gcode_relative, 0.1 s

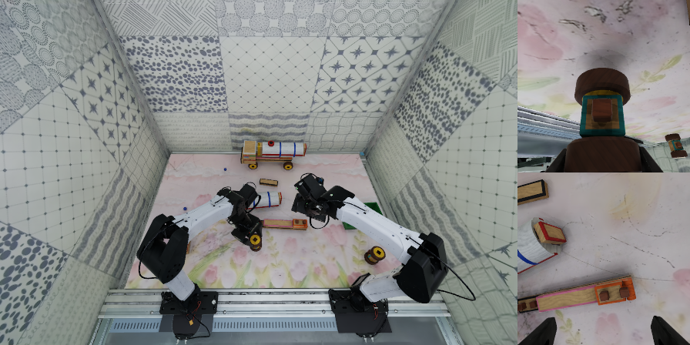R 293 -133 162, 43 3 -90, -30 -94 -18, 76. L 196 68 98, -26 -41 -87, 77 -63 7, 51. Camera -112 59 894, 63 -1 -78, -1 -100 0

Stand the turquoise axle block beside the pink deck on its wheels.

T1 G91 G1 X0.0 Y0.0 Z0.0 A0.0 B0.0 C0.0 S76.2
T2 G91 G1 X-1.4 Y1.7 Z-0.7 A2.1 B-3.2 C-1.4 S10.9
